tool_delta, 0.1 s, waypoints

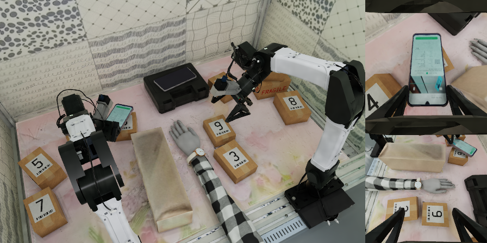R 132 721 622, -64 71 -31, -42 1 91, 91. L -262 814 610, 21 79 58, 96 -5 -28, 74. Camera 909, 0 78 62, 100 0 0

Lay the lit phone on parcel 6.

R500500500500500500501 L526508497496508510460
